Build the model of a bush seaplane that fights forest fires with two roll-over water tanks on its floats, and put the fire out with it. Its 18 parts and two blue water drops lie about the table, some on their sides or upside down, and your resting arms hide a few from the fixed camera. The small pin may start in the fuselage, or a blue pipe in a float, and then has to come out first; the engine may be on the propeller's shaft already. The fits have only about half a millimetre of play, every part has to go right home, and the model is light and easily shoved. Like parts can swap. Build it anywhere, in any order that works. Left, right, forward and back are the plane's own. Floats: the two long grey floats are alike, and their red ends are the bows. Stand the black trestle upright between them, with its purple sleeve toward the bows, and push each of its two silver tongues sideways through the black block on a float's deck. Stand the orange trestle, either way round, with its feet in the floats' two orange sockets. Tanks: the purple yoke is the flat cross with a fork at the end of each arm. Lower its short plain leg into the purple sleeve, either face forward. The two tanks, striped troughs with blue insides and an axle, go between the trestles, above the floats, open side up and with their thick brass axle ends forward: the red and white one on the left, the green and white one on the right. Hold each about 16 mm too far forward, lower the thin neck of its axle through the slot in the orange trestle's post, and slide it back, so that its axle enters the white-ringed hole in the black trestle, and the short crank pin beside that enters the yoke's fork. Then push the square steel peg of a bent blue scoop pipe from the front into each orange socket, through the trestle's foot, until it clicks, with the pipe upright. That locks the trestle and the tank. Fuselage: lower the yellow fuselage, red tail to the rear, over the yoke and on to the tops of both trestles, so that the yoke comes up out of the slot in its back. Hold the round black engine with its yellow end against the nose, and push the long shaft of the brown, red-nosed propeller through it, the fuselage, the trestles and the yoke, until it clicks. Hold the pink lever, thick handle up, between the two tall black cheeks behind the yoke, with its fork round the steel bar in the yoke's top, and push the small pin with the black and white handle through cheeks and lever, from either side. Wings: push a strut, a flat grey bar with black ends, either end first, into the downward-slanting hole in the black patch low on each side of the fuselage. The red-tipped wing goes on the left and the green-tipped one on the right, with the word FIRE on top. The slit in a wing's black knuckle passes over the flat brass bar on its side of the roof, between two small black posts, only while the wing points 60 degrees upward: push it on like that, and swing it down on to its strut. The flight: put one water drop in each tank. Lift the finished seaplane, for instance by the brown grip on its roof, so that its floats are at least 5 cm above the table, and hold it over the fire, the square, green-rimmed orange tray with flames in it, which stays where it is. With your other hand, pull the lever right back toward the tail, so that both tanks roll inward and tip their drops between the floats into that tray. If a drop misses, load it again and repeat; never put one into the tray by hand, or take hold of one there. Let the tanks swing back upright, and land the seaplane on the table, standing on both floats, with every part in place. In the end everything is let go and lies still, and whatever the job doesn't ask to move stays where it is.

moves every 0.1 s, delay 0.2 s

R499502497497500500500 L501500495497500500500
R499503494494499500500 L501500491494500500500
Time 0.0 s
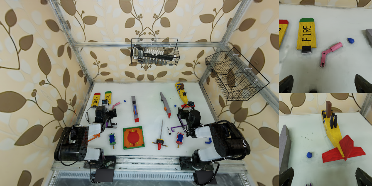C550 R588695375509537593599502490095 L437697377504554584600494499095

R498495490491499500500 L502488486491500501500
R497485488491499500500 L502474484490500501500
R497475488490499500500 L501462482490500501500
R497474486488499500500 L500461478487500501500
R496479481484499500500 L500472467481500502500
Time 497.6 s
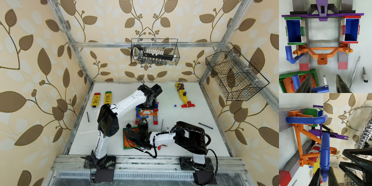C550 R506686351512519597498402519011 L512679365503597524600498495037

R516498486502503529490 L495504506503498502500
R516499486502503529490 L495505504502498502500
R514499486501504529490 L495504504502498502500
R514499486501504530490 L495504504502498502500
R516499487501504529490 L495504504502498502500
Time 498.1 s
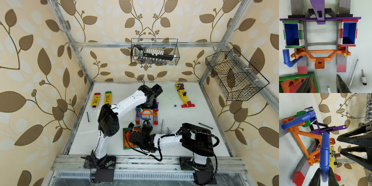C550 R510684347509519598533407515011 L513679366504597525600497495037

R518501487501504529490 L495504504502498502500
R518501487500503528490 L495504504502498502500
R518501487500503529490 L495503504
R518501487500503529490 L496502503
R517502487500504529490 L498500502
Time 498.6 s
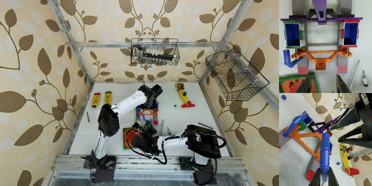C550 R513684343506520598564424511011 L513680366502596526600499496037

R516503488499504529490 L498500502
R516504489499503528490 L498499502
R519509495498504528490 L498499501
R518514501497504528490 L498499501
R517520511496505530490 L498499501
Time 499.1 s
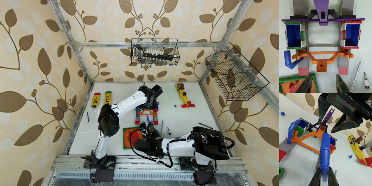C550 R518683339503520598587451507011 L512680367502596527600499497037

R517525520495505531490 L498498501
R517524524496505530490 L498498501
R512521521497502527490 L498498501
R506518515497500522490 L498498501
R502516512498498516490 L498498501
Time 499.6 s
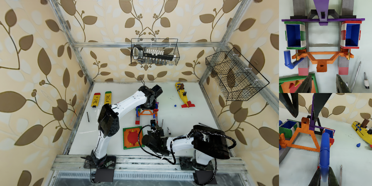C550 R527690345506523597598481499011 L512681367502596527600499497037

R501514511498498511490 L498498501
R502514509498498507490 L498499501
R502513507498497504490
R502512505498497502490
R502511503498497500490
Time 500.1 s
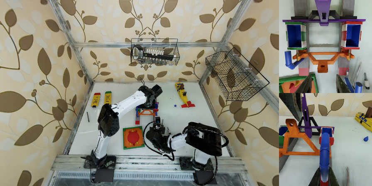C550 R529694351504524597600499496011 L512681367501596527600499497037

R503512502497497499490
R503513502497497498490
R504515503497497497490
R504515502497497496490 L501498500
R503512500497497497490 L501498500
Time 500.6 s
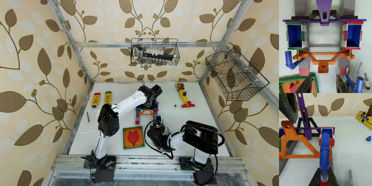C550 R529695353504524597600502496011 L512681367501596527600500497037

R502509498497497498490 L501498500
R502509497497497498490 L501498500
R503509497497497498490 L501498500
R503509497497498498490 L501498500
R503509497497498498490 L501498500
R503509497497498497490 L501498500
R503509497497498497490 L500498500
R503509497497498497490 L501498500
R503509497497498498490 L501498500
R503509497497498498490 L501498500
R503509497497498497490 L501498500
R503509497497498497490 L501498500
R503508498498498498490 L500500502
R502508500498497499490 L500502503
R503510502499497500490 L500507505
R504511503 L500511506499500499500
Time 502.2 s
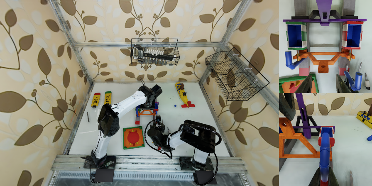C550 R529696354504524597600502496011 L512681367501596527600500497037

R503512502499497499490 L499513506
R502510500498497499490 L498516504
R502510499498497499490 L499518502
R503510499498497498490 L500519501497501501500
R503510499498497498490 L500517501
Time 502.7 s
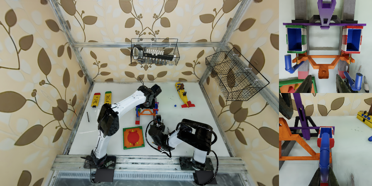C550 R530697356503523597600503496011 L512682369502596528600498499037

R503511498497497497490 L500517501497501501500
R503510497497497498490 L499519500497501502500
R503510497497497498490 L499518499496501502500
R503509497497498497490 L499517499496501502500
R503509497497498497490 L499516499496501502500
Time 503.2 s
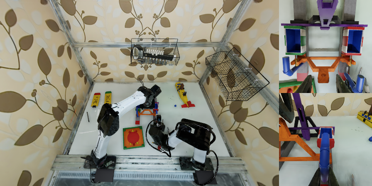C550 R530698357503523597600503496011 L512683370503596529600498499037

R503509497497498497490 L499516499496501502500
R503510497497498497490 L499516499496501502500
R503509497497498497490 L499516499497501502500
R503509497497498497490 L499516499497501502500
R503509497497498497490 L499514498497501502500
R503509497497498497490 L499511499497501501500
R503509497497498497490 L500510499497501501500
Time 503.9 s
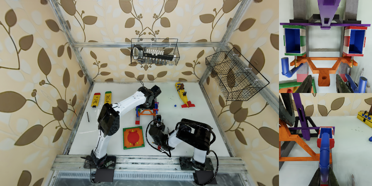C550 R530698357503523597600503496011 L511685370502596528600498499037

R503509497497498497490 L500510499497501501500
R503508497498498498490 L500510498497501501500
R502505498 L500509498498501501500
R501503499 L500509498
L500509498
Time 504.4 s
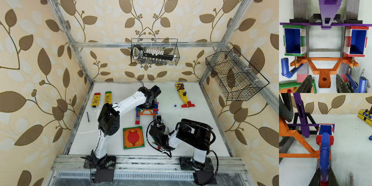C550 R531700356502525597600501497011 L511685370502596528600499499037

L500509498497501501500
L500508498
L500508498
L500508498
L500508498
L500508498
L500507498
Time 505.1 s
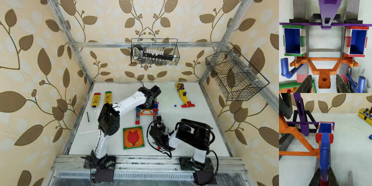C550 R531700356502525597600501498011 L511685370501596528600499499037

L500504498
L500501498
hold
L500500500500501500464
L500500500500501500464
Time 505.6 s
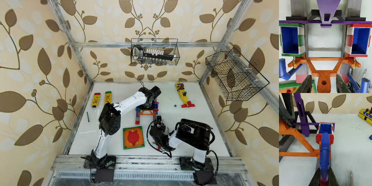C550 R531700356502525597600501498011 L511687370501597525600499499037

L500499500501500500484
L500500500501500500483
L499500500501500500483
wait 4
R499502501499501499490
R498503502499502499490
R497504504
R495503505500503500490
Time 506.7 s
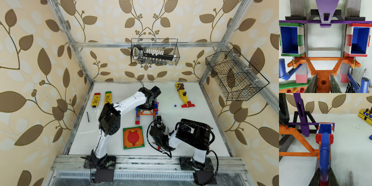C550 R531700356502525597600501498011 L511687370502597525600499498018

R496501504501503501490
R498501502
hold
hold
hold
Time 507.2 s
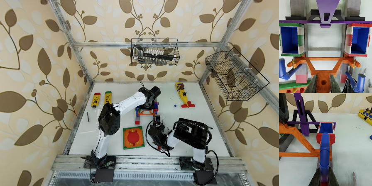C550 R530701357503525597600500497011 L511687369502597526600499498018

R500500503
R499500505
R500500507
R501500508
R500500506
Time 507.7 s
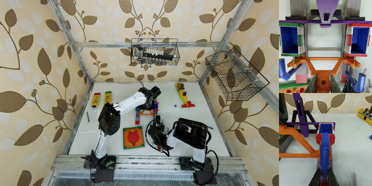C550 R530701358505524597600500495011 L511687369502597526600499498018

R498501504
R499500503
R499500503
R499501502
R499501502
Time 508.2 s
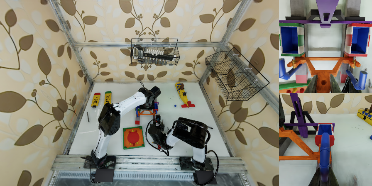C550 R530701359505524597600501495011 L511687370502597526600499498018

R499501502
R499500502
R499500502
R499500502
hold
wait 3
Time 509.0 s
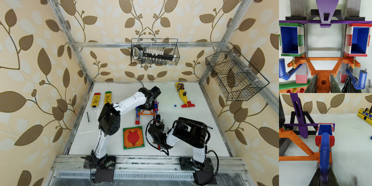C550 R530701359505525597600501495011 L511687370502597526600499498018

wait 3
R500501501
R500501502
R500500505
R500501508
R500500510
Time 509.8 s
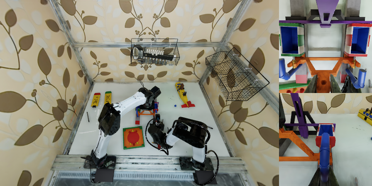C550 R530701360505525597600500495011 L511687370502597526600499498018

R501501510499499501490
R501501510
R501501509
R500501506
R500501506
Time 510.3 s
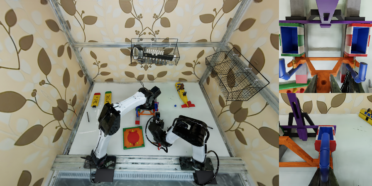C550 R530701363504526597600501495011 L511687370502597526600499498018

R501501507
R500501506
R501501506
R501501505 L501499498
R501501504 L502499498
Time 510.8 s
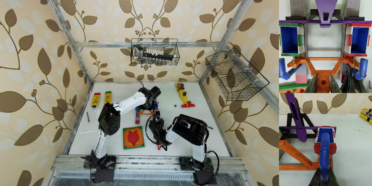C550 R530701366504526596600501496011 L511687370501596527600499499018

R501501503 L502499498
R501501502 L502499497
R501501502 L502499497
R501501502 L502499497
R501501502 L502499497
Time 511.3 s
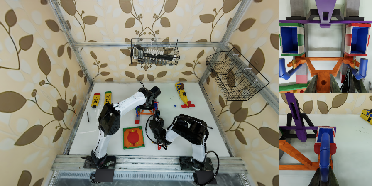C550 R530701366503526596600501496011 L511687371501596528600499499018

R501501502 L502499497
R501501501 L502499496
L502499496
L502499496
L502499496
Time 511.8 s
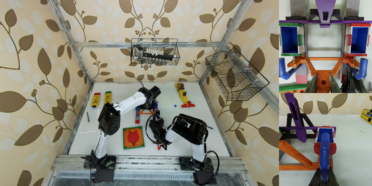C550 R530701367503526597600501496011 L511687371501596528600499499018

L502499496
L502499496
R502501500500501500514 L502499495498501500523
R502501500500501500509 L502500495498501500523
R502501496500501499507 L501497494498501500519
R497496491 L504494498
R496494481 L506486497501501499500
R498493473500501500500 L506478496
R499488466500501499500 L507468495
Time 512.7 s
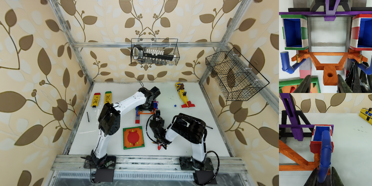C550 R531703367505527596600499495020 L509688368498597523600503499040

R500482464500501499500 L505464493502500498500
R502474476498501497500 L499465501502496497500
R505473486495501494500 L494470509502492497500
R508469499493502493506 L487487521501487497500
R507466507492502493506 L481501532500484497500
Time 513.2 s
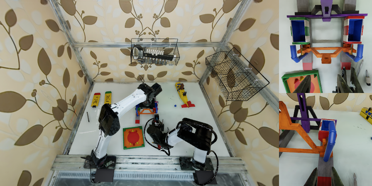C550 R529699357503531595600493498020 L510675367499597525600501498040

R507470508491501493500 L479512535499484498500
R508473506490499494500 L479516536499484498500
R509474503490497494500 L481514535501484497500
R510472504490497495500 L481513536502484497500
R509474508489497496500 L478513537502483496500
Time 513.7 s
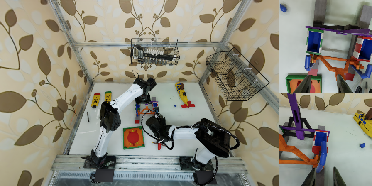C550 R533688362510540591599486495025 L501678378495598521599502516040

R509479511488496496500 L477514538502483496500
R510484512486496495500 L476515537502483496500
R512489513485495495506 L475515536503484497500
R511491515484495497506 L474516535503484497500
R512495517484495497500 L474516534503484497500
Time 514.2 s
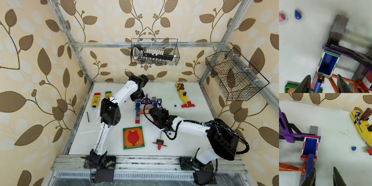C550 R538683369513552584598481496026 L490684388491598517594502534040

R513499515483495498500 L472516534503484497500
R515502513481494498500 L471516533503484497500
R516502511481494499500 L470516532504484497500
R518498511481494501500 L470518531504484497500
R520498509481495503500 L470520531504485497500
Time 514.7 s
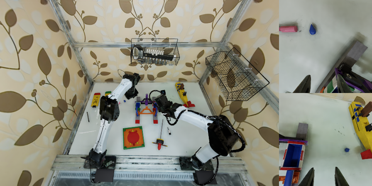C550 R548682379516568572598479499030 L477691398488598513586503551040

R517497506483495503500 L475519529505487497500
R519499506483495505507 L481521525505489497500
R522502507483495507507 L486523521505491498500
R515501504486495507500 L492521517505494498500
R514509504488495507505 L496522512503496499500
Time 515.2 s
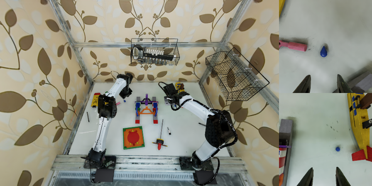C550 R560682386514582555599483501035 L465698406488599511577502564040

R510517505490495508500 L498519510503497499500
R508519507492495508500 L499515509503497499500
R511522509493497508500 L499512507502497499500
R508521510495497508500 L499508507502497499500
R505519511497497508500 L499507507502497499500
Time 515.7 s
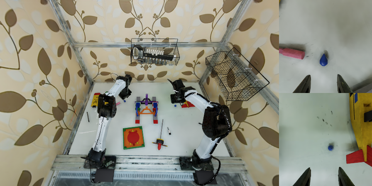C550 R572690389507591540600492501041 L464704407488599511576502566040

R500511511500496506500 L499507507502497499500
R496507511502496505500 L499506507503497499500
R493505511504496504500 L498505507503498499500
R494507510503497503500 L498504507503498499500
R493508508503497503500 L498503507503498499500
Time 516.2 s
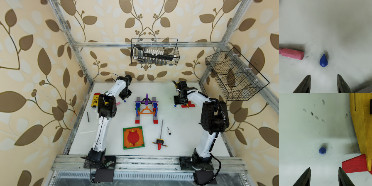C550 R578701391502595532600498499041 L464705407488599511575502566040

R495507505502497502500 L498503508503498499500
R495505504502497502500 L499503508503498499500
R494505502502497501500 L499502507503498499500
R493507501501497501500 L499502507503498499500
R492508499 L499502507503498499500
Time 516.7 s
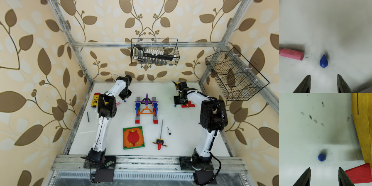C550 R579704393501595533600500499041 L464705407488599511575502566040

R492507500 L499502507503498499500
R492504499 L499502507503498499500
R492500500 L498502506503498499500
R492499500 L499503504
R492498500 L499501502
